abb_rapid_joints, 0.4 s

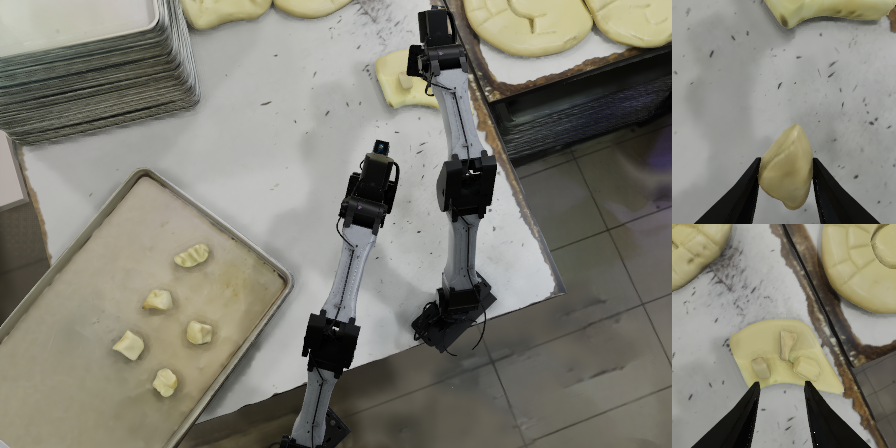R joints -35 130 124 -59 6 12, 432 -558 144, 29 -34 -90, -76 -65 0, 48. L joints -58 141 133 -52 0 -1, 317 -279 97, 27 -42 -87, -84 -54 0, 51. Camera 96 46 1459, 15 -15 -98, -68 -73 0
T_ROB_R: MoveAbsJ [-35.1,129.5,124.3,-59.2,6.2,12.3], vmax, fine, tool0;
T_ROB_R: g_MoveTo 48.2;
T_ROB_L: MoveAbsJ [-57.8,141.3,132.9,-51.7,-0.3,-1.1], vmax, fine, tool0;
T_ROB_L: g_MoveTo 51.3;

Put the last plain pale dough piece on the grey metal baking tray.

T_ROB_R: g_MoveTo 49.0;
T_ROB_L: MoveAbsJ [-57.9,141.7,133.2,-53.0,-0.4,-1.1], vmax, fine, tool0;
T_ROB_L: g_MoveTo 50.3;
